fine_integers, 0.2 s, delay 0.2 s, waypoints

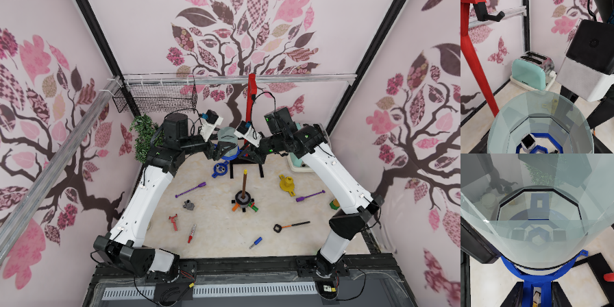R 314 11 373, 27 74 -62, 94 -35 -2, 24. L 332 68 430, 43 -86 -26, -89 -45 1, 70. Camera -127 63 894, 65 -1 -76, -3 -100 -1
31394,1122,37327,-20127,-13822,-9646,2378,33221,6794,42964,17786,-10882,13568,6997

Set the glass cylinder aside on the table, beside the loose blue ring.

31388,922,37527,-20136,-13788,-9687,0,33433,7188,43964,16996,-9752,13535,2946
